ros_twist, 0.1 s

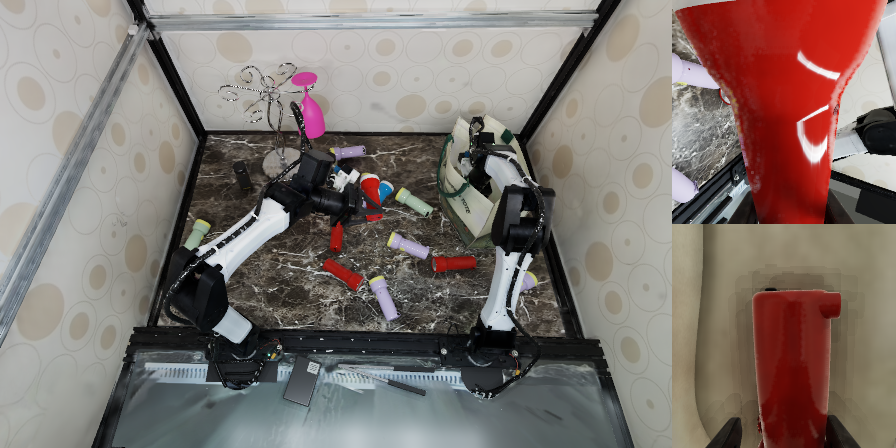R 460 -321 33, 13 4 -99, 11 -99 -3, 52. L 264 -18 253, 1 -90 -44, 3 -44 90, 37. Camera -178 44 985, 49 3 -87, 3 -100 -2

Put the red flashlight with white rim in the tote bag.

right_twist: {linear: {x: -0.051, y: -0.033, z: 0.166}, angular: {x: -0.09, y: -0.15, z: 0.05}}
right_gripper: {position: 0.052}
left_twist: {linear: {x: 0.000, y: 0.000, z: 0.000}, angular: {x: 0.00, y: 0.00, z: 0.00}}
left_gripper: {position: 0.000}
